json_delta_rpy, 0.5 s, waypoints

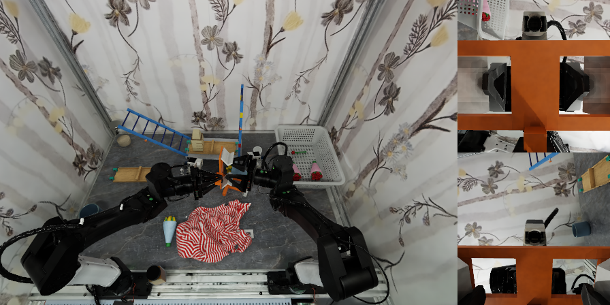R 307 -72 270, 31 95 -4, -18 2 -98, 73. L 263 -34 278, 21 -98 -4, 18 0 98, 14. Camera -123 -67 891, 63 0 -77, -1 -100 0

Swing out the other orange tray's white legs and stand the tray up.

{"right": {"position": {"x": -14.3, "y": -9.1, "z": -1.1}, "rotation": {"roll": 0.2, "pitch": 0.5, "yaw": 3.5}, "grip": 1.00}, "left": {"position": {"x": -12.6, "y": -7.2, "z": 0.0}, "rotation": {"roll": 0.0, "pitch": -0.1, "yaw": -2.4}, "grip": 0.00}}
